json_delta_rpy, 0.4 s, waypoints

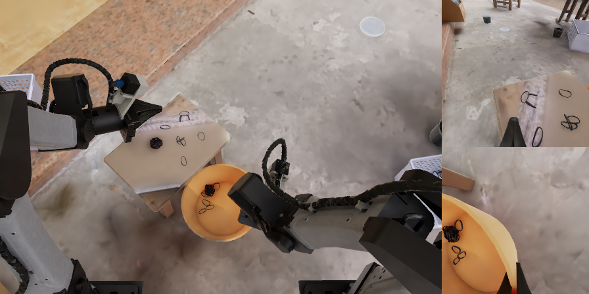R 195 -80 105, 38 13 -92, -27 -93 -24, 3. L 400 145 195, 42 -83 -36, -88 -47 4, 0. Camera 0 -1 862, 42 0 -91, 0 -100 0

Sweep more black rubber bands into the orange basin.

{"right": {"position": {"x": 4.0, "y": 5.1, "z": 6.5}, "rotation": {"roll": 1.4, "pitch": -0.7, "yaw": 0.9}, "grip": 0.00}, "left": {"position": {"x": -1.4, "y": 0.0, "z": -1.3}, "rotation": {"roll": 0.1, "pitch": 0.4, "yaw": 0.1}}}
